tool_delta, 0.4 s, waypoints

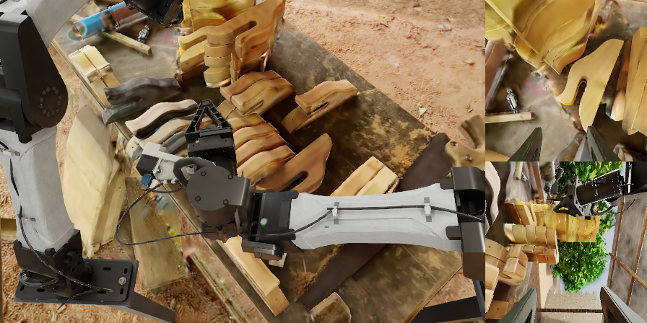R -63 461 328, -14 1 99, -2 -100 1, 63. L -163 498 632, 24 83 50, 81 11 -57, 47. Camera 657, -2 88 47, 100 2 0

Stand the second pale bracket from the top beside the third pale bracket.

R500500500500500500501 L521558530469505539501
